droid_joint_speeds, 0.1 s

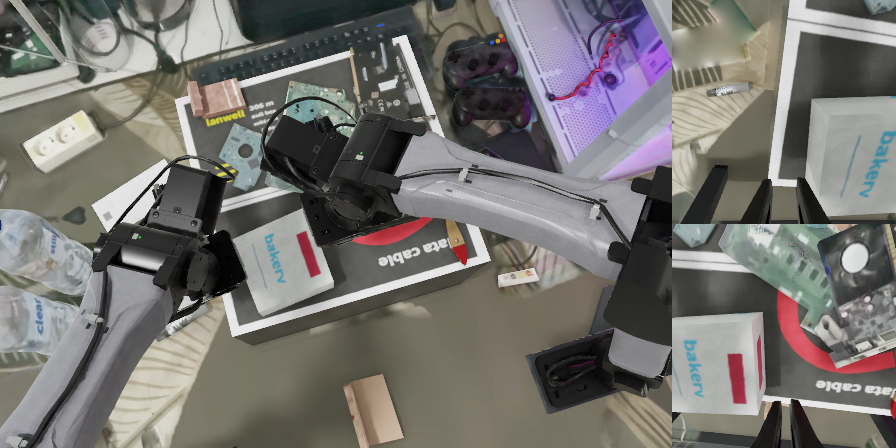R joints 48 114 95 -65 2 44, 270 -10 313, 9 7 -99, 8 -100 -6, 8. L joints -30 89 60 -53 1 -37, 253 170 287, 10 -6 -99, 13 -99 7, 19. Camera 81 56 1038, 25 -7 -97, -28 -96 0

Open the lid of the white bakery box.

[0.00, 0.12, 0.03, -0.01, 0.00, -0.01, 0.92, 0.00, 0.00, 0.00, 0.00, 0.00, 0.00, 0.80]
